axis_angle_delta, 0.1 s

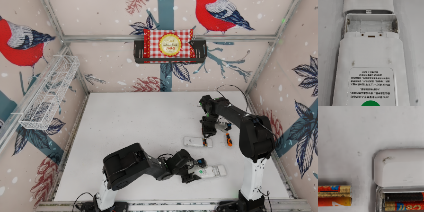R 372 -200 52, -3 0 -100, -100 10 3, 47. L 165 -127 17, 6 -79 -60, -100 -8 1, 54. Camera -126 70 885, 64 -1 -77, -1 -100 0

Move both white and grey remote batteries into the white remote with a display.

right position: 1.9 0.0 0.8; rotation: 0.12 -0.94 0.30 1.5; gripper: 5.8
left position: 0.0 0.0 0.0; rotation: -0.26 0.75 0.61 0.1; gripper: 4.2
